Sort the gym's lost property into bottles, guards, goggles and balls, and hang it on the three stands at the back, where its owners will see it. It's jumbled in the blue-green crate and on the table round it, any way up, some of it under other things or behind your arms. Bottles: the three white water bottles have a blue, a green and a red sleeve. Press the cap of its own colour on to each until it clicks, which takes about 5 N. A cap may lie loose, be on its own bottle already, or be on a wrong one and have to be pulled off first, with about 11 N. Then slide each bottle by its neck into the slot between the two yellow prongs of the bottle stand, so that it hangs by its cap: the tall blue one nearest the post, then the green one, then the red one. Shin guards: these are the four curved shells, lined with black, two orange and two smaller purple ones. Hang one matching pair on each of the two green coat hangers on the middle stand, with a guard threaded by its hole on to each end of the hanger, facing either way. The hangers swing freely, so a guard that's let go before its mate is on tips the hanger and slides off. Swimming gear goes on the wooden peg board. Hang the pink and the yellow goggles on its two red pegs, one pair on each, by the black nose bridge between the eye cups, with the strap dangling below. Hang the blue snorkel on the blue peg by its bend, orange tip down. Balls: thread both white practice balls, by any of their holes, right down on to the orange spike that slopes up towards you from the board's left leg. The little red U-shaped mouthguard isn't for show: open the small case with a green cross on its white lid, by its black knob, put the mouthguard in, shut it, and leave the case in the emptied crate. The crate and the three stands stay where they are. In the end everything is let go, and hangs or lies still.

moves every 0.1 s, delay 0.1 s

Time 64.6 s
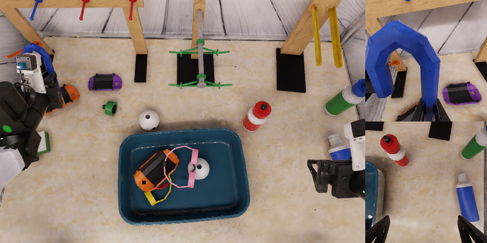C570 R583635273495585553600503505093 L410645338500535594599513495016

L496482523514501502490
L496480520513501502490
L496482518511501502490
L496486516510501502490
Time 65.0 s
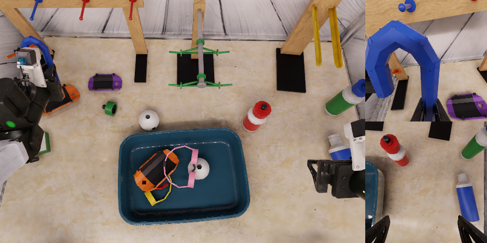C570 R583635273495585553600503505093 L410644343500528596599514496016

L496489516509501502490
L496491515509500501490
L496491513508500501490
L497491510508500501490
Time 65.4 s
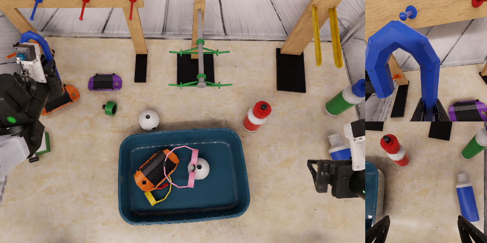C570 R583635273495585553600503505093 L409643346500526597599514496016

L497490508507500501490
L497491507507500501490
L497492507507500501490
L497493506506500501490
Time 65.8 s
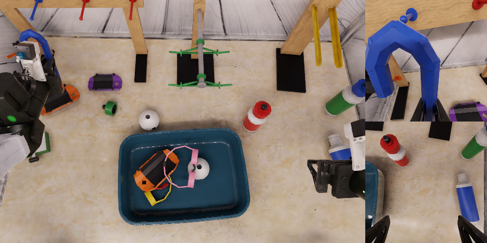C570 R583635273495585553600503505093 L409642347500524597599514496016

L497493505506500501490
L498491504505500501490
L499490503505500501490
L500493501503501501490
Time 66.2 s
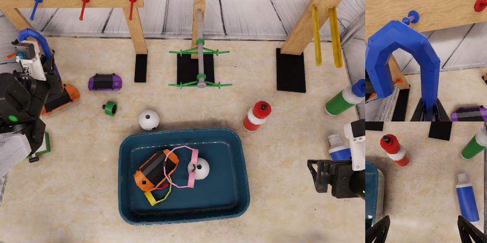C570 R583635273495585553600503505093 L408642348500521598599515497016

L500498500
hold
L501503499
L501503500
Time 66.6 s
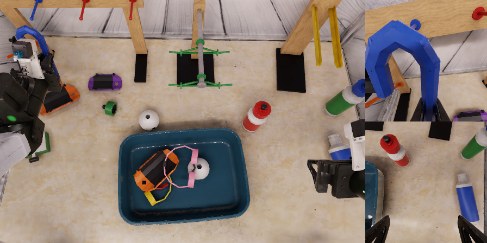C570 R583635273495585553600503505093 L408640348500518598599515497017

L501503500
L501503500
L501503500
L501503500
L501502499
L501502499
L502496507
L503489514500500501490
L502482519501499502490
L500481520501498502490
